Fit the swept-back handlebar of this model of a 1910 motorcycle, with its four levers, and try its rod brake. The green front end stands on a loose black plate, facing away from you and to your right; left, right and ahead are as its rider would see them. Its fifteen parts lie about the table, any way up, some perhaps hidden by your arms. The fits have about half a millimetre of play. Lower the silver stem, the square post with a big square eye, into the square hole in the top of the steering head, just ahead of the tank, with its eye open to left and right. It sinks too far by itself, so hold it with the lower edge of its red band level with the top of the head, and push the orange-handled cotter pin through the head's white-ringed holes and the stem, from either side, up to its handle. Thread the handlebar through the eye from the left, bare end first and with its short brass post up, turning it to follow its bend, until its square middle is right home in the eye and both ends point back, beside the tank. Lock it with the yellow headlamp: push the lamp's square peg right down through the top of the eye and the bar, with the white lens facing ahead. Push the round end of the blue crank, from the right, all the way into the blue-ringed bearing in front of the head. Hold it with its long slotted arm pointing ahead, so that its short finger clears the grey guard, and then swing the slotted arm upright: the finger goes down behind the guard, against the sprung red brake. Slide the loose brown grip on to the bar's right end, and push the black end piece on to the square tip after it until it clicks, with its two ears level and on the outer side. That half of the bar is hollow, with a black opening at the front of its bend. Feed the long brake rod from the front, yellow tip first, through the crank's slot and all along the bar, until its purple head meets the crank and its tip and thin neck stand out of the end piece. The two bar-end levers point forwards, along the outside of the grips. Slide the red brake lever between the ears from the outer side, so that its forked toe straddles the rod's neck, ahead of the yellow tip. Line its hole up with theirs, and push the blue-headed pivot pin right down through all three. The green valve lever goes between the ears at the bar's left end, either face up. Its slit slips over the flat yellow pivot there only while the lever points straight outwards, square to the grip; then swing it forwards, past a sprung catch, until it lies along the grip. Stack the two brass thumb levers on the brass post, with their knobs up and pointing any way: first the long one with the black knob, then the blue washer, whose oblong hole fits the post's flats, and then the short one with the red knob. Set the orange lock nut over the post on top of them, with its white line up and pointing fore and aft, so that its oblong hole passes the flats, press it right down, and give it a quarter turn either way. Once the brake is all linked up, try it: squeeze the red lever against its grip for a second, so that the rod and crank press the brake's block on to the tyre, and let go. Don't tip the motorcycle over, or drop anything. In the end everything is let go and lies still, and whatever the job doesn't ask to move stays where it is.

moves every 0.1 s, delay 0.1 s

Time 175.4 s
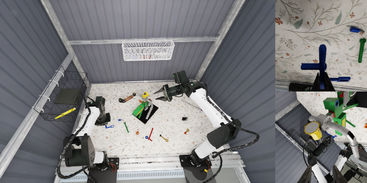C551 R526651363417554513534568435036 L443699336503600508597495525008

R493494509525501498500 L521455519518488492493
R493492510526502498500 L523453516518489491493
R494489511527502499500 L524451514518489489493
R494489511526502499500 L523451513517489489493
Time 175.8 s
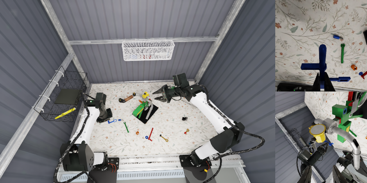C551 R525651364419553524536577448036 L448688340507597521593486533008

R494487510526502500500 L524448511518490488493
R494485510527503500500 L524447508517490487493
R494485509527503500500 L524447506517491486493
R495482508527503501500 L524445503517491485493
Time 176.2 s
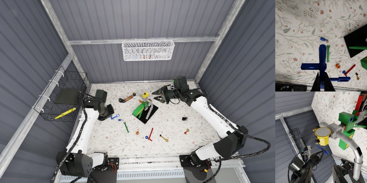C551 R524651364420550534537585462036 L455676342514593533588473539008

R495479508528503502500 L524445501517491484493
R495479508528503502500 L524445499517492484493
R494477507528502502500 L523443499517493483493
R494477508528501503500 L523441499517494482493
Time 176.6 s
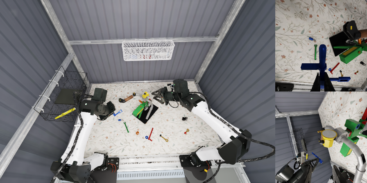C551 R523649364421543544537590478036 L461663341521587544581459541008

R495476507528501503500 L523440499517494481493
R495477507528500503500 L526440502517495481493
R495476507529500503500 L527440505518497481493
R495476507529500503500 L528440508518498481493
